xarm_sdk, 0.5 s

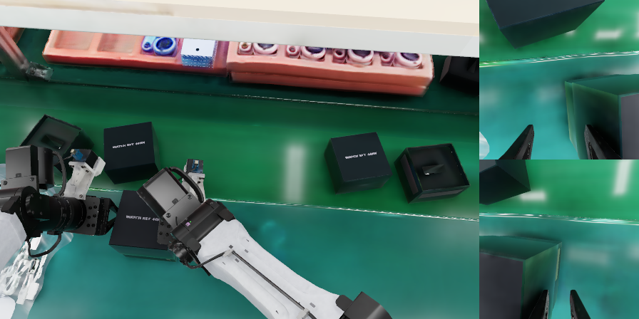R 289 82 83, 32 26 -91, 8 -97 -24, 23. L 295 242 78, 32 -28 -90, -11 -96 26, 52. Camera 85 -41 769, 45 4 -89, 9 -100 0
right.set_servo_cartesian([288.8, 82.0, 83.1, -165.0, -19.4, -0.4])
right.set_gripper_position(206)
left.set_servo_cartesian([294.9, 241.8, 77.7, 164.2, -19.9, -1.0])
left.set_gripper_position(468)

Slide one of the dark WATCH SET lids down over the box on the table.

right.set_servo_cartesian([290.6, 94.0, 54.5, -161.6, -19.0, 0.3])
right.set_gripper_position(208)
left.set_servo_cartesian([289.1, 228.6, 46.9, 160.5, -18.8, -1.4])
left.set_gripper_position(471)
